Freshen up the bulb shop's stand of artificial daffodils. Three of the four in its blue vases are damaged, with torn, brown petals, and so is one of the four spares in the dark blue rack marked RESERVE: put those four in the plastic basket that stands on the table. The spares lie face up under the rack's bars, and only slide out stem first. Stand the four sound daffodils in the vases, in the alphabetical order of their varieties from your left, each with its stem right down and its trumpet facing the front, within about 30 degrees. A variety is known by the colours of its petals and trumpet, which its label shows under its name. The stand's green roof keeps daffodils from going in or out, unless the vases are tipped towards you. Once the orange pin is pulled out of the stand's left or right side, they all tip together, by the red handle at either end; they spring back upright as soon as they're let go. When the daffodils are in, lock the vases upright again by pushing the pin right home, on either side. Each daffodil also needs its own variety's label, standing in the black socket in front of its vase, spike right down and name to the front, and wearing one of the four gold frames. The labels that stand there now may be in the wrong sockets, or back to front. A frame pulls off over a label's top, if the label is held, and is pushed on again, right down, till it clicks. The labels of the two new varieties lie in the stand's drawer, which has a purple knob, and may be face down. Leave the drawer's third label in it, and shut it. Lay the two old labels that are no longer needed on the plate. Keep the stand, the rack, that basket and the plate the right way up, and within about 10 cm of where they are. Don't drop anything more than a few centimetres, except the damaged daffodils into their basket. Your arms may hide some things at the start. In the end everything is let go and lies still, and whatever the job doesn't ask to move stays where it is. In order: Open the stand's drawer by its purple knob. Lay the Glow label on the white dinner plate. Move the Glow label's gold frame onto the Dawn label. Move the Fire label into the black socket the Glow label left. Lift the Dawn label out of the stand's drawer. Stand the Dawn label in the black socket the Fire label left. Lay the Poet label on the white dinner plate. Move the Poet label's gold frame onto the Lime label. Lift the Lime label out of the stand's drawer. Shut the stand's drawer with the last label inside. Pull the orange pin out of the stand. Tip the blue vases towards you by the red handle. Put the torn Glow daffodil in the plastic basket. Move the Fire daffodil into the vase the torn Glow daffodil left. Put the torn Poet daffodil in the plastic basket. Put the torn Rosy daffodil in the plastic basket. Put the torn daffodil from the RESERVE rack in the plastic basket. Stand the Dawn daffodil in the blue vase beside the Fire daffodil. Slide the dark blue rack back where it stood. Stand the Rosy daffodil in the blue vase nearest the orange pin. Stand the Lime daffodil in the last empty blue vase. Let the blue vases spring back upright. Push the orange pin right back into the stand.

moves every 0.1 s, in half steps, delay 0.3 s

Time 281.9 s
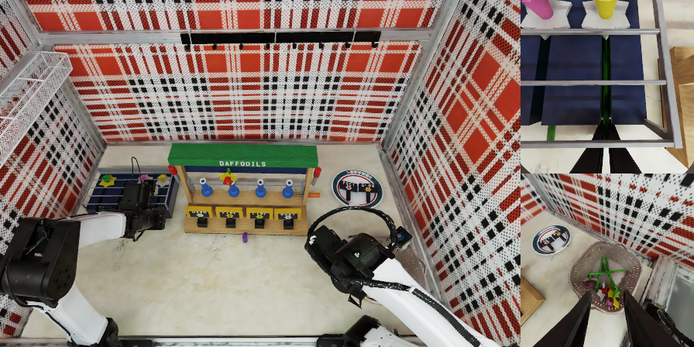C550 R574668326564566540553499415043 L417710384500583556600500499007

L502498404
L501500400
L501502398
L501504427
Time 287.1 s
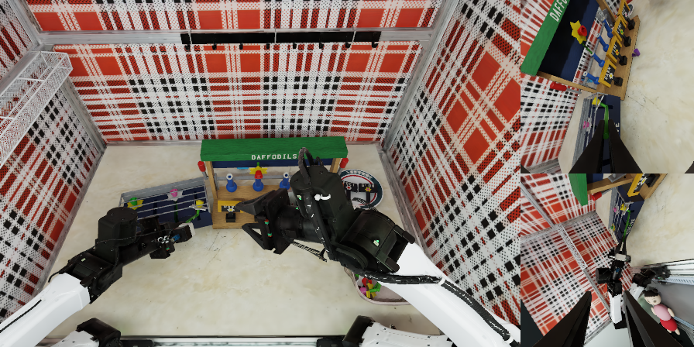C550 R493624332420546539522582447043 L451672356556549567526566429008

R494496499 L581288490572548459494
L581288490572548459494
R500504502 L581288490572548459494
R502506502 L581288490572548459494
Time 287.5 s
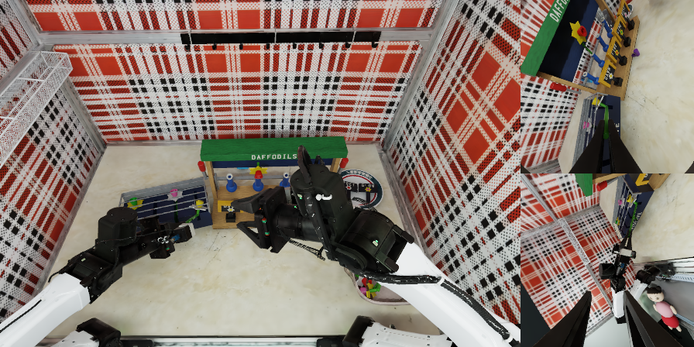C550 R490622332417542537519584449043 L451672356556549566525566429008

R502506502 L581288490572548459494
R502506502 L581288490572548459494
R502506502 L581288490572548459494
R502504502 L581288490572548459494
R502504500 L581288490572548459494
R502504502 L581288490572548459494
R502504500 L581288490572548459494
R502504500 L581288490572548459494
R502504500 L581288490572548459494
L581288490572548459494
L580290490572548459494
L580290490572548459494
L580288490572548459494
L580290490572548459494
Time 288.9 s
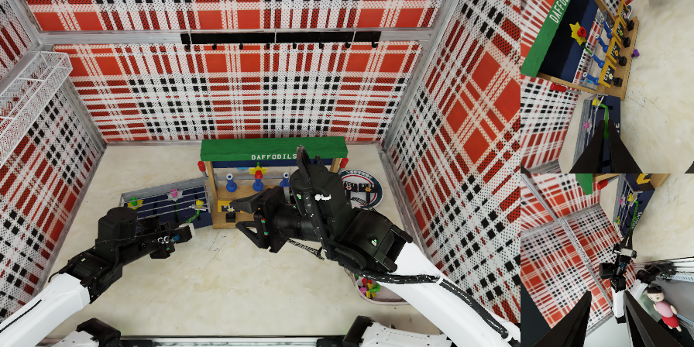C550 R490622332417542537520583448043 L451671356557549566525566429007

L580290490572546459494
L580290490572546459494
L580290490572546459494
L580290490572546459494
L580290490572546459494
L580290490570546459494
L580290490570546459494
L580290490572546459494
L580290490570546459494
L580290490570546459494
L580290490570546459494
L580290490570546459494
L500500500500500500494
hold
L504494499
L504492499
L504492499502502498509
L504492499
L504492501
L504492501
L504490501
L506494501502492500500
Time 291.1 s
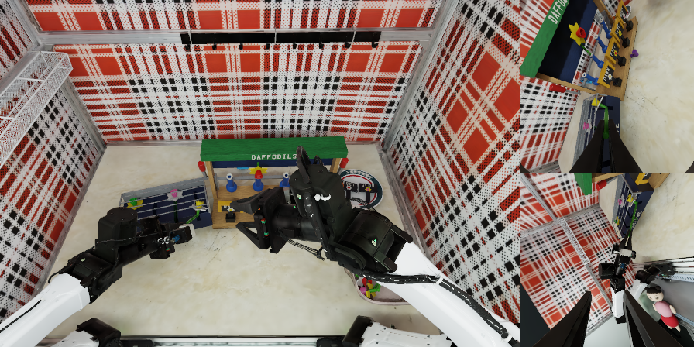C550 R490622332417543537520583449043 L451672356557549566524566429008

L506496499500480502500
L504496499499470504500
L500496500497464505500
L494496503496460503500
L491494508494458501500
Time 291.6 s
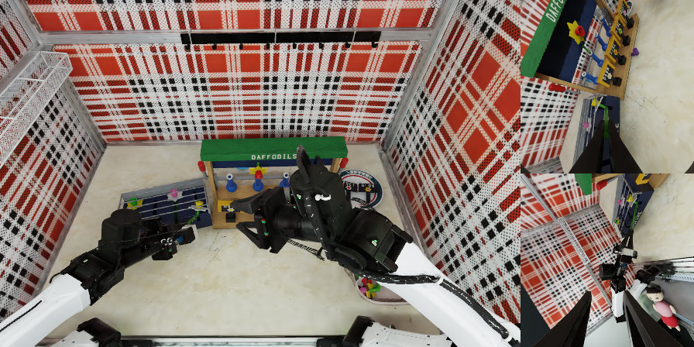C550 R490622332417542537520583449043 L453672355552551568526567430008

L490490512496454499500
L487478520499448496509
L486476523501444494500
L484474523501444492500
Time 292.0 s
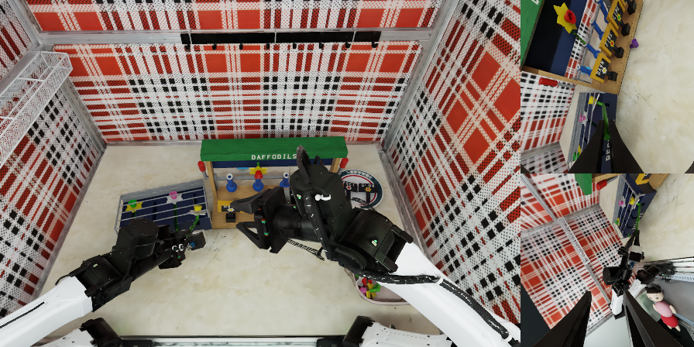C550 R490622332417542537520583449043 L454676351540557571529566430009

L484470525504442489500
L484468525504442487500
L486470525504442487500
L486470525506442487500
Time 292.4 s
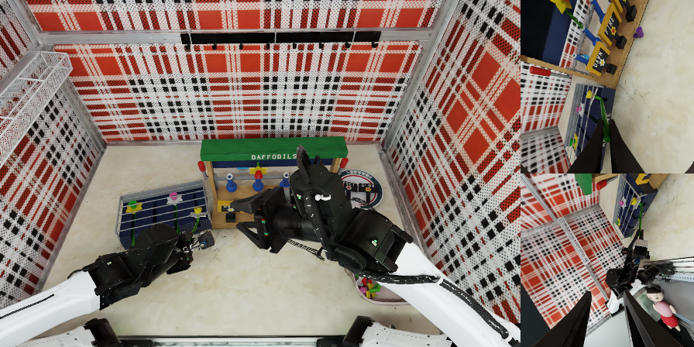C550 R490622332417542537520583449043 L455678350526562574538564433010

L488472522506442487500
L490472522508444486500
L490470522507444484500
L492470522507446484500
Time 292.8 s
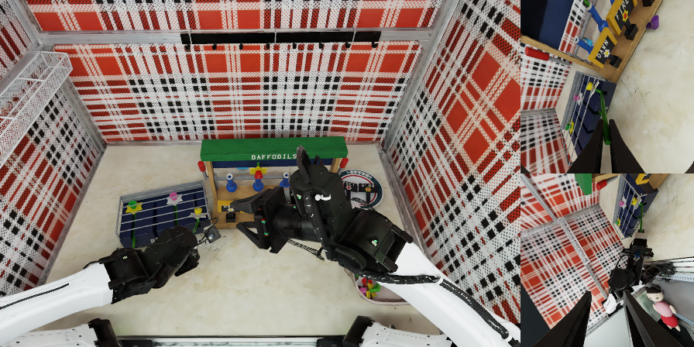C550 R490622332417542537520583449043 L455679349511567574550560438010

L492470524509446484500
L494470523509448484500
L496470523509450484500
L498470523509450482500
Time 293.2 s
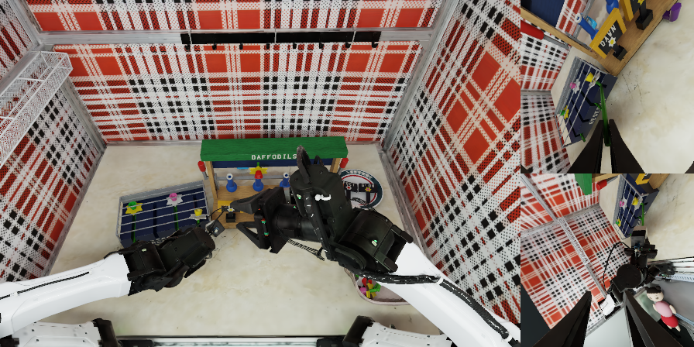C550 R490622332417542537520583449043 L455681348497571570563556446010

L500472522509450482500
L500474522509452484500
L502476522509454482500
L501478520509456482500
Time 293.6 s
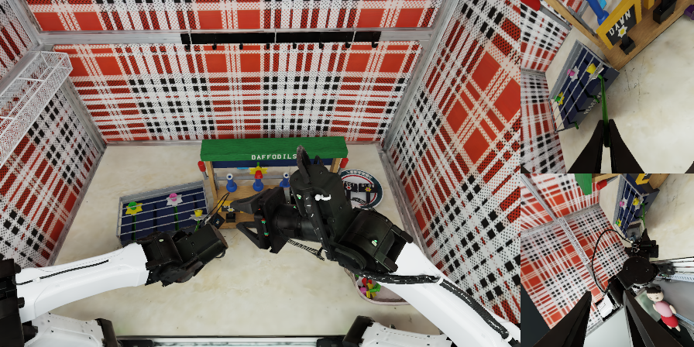C550 R490622332417542537520583449043 L455682348486575565575551458009

L501482518505458483500
L496492511500460486500
L495500507496460487500
L495502507494462487500
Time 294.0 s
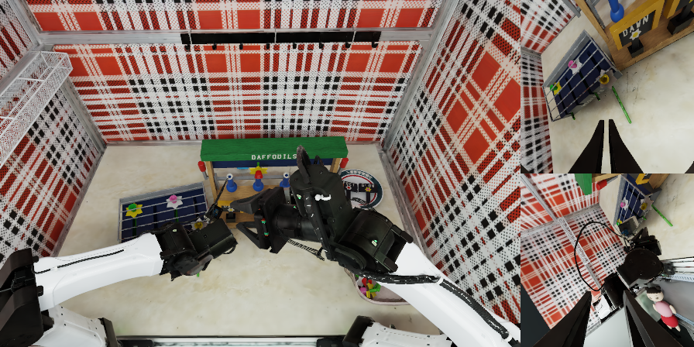C550 R490622332417542537520583449043 L457681348481577561586543473008

L493504507493462485500
L493506509493464485500
L495506507491464483500
L497506509491466481500
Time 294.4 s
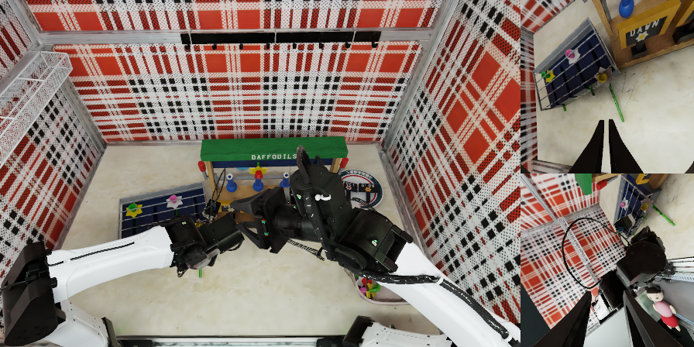C550 R490622332417542537520583449043 L459682348479582553593534485008

L499506508491468481500
L499506508493468481500
L502508510492470479500
L504508511492470477500
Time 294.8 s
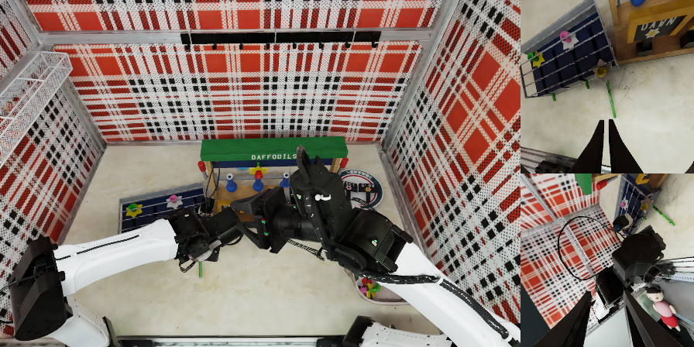C550 R490622332417542537520583449043 L460684347480588544597523497008

L504508513492472477500
L506508513494474475500
L509508515493474473500
L509510515495476470500
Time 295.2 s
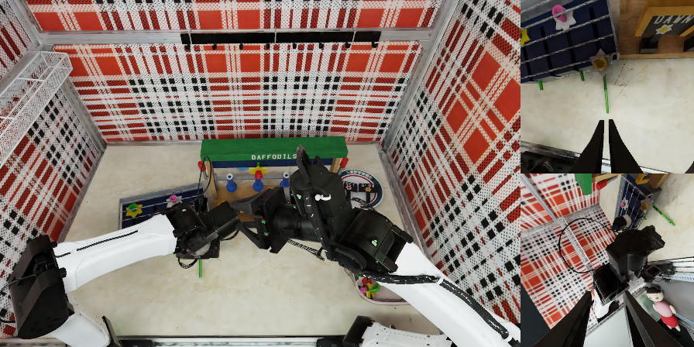C550 R490622332417542537520583449043 L460686345485593535599513508008

L504506513499482480500
L500500512502488487500
L499490516507492493500
L495490517508494497500
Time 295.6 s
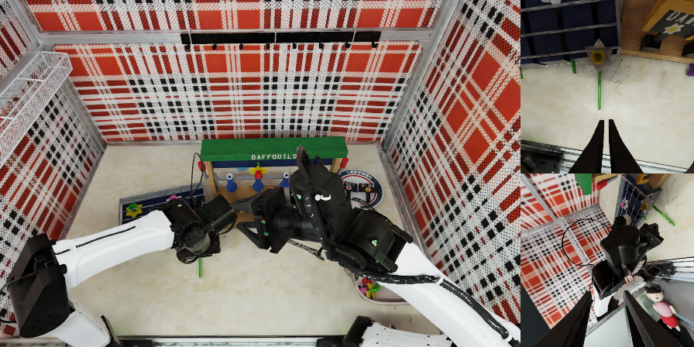C550 R490622332417542537520583449043 L462689345493596527598502518008

L491490518508494499500
L489490518508494501500
L491490516508494501500
L492492512506496501500
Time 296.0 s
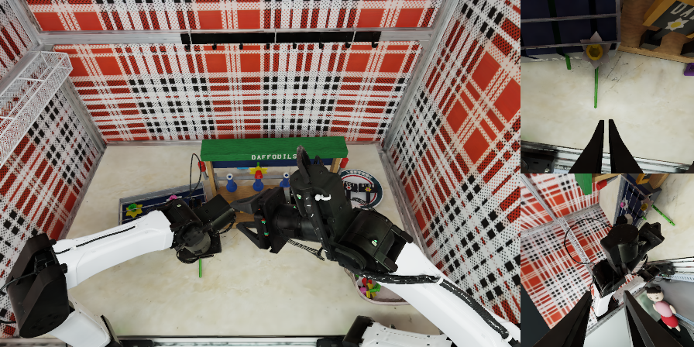C550 R490622332417542537520583449043 L463689345496596526598499519008

L493496509505498503500
L495498507
L497500505
hold
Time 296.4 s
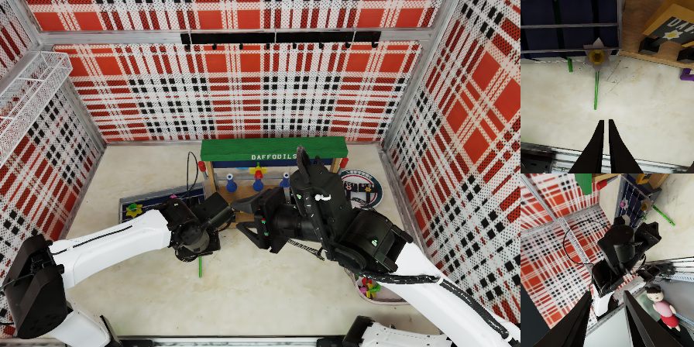C550 R490622332417542537520583449043 L462688346496596528598497521008

hold
hold
hold
L497520492515504504522
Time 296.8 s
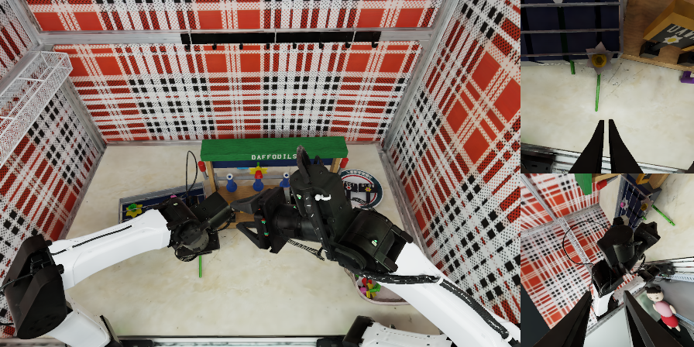C550 R490622332417542537520583449043 L462687347495595530598498522008

L493538485530508507522
L488552480540510509512
L497546484550512506500
L504534501553508501500
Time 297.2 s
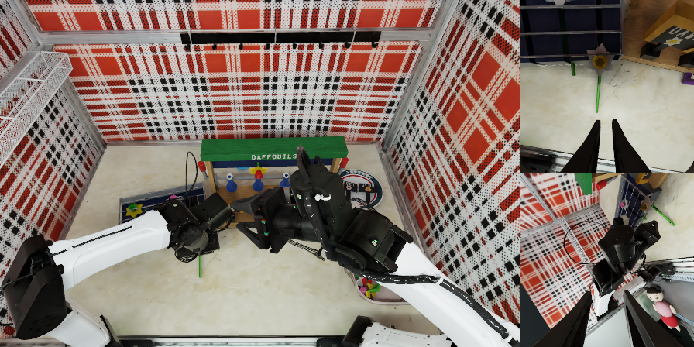C550 R490622332417542537520583449043 L460691346493594534598500521029

L507526507550506497500
L512516510546504496500
L512502512533502494500
L512498510530502495500
